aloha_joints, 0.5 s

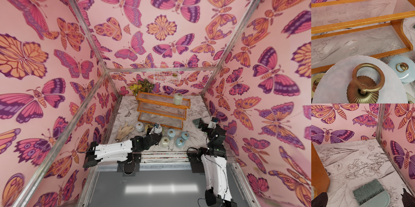R joints -14 16 25 -24 -1 0, 225 -354 226, 94 -20 -26, -21 -98 0, 94. L joints -75 56 39 -25 -39 -27, 170 63 188, 75 -40 -52, -49 -87 -4, 75. Camera -114 70 893, 63 0 -77, -1 -100 -1
[-1.318, 0.980, 0.685, -0.436, -0.676, -0.465, 0.80, -0.241, 0.273, 0.432, -0.421, -0.024, -0.006, 1.00]

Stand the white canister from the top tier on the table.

[-1.490, 0.920, 0.434, -0.299, -0.831, -0.625, 0.62, -0.241, 0.273, 0.432, -0.421, -0.024, -0.006, 1.00]
